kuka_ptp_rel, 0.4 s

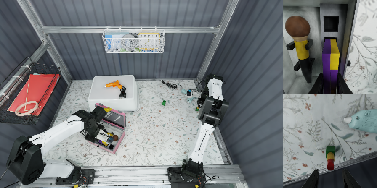R joints -23 137 127 -81 1 -86, 421 -488 76, -1 0 -100, 89 -46 -1, 38. L joints -30 79 52 -64 -1 84, 182 197 80, 0 0 -100, -91 41 0, 19. Camera -133 -60 867, 64 0 -77, -2 -100 -1

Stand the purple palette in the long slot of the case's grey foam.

R: GRIP(37.4)
L: GRIP(5.8)
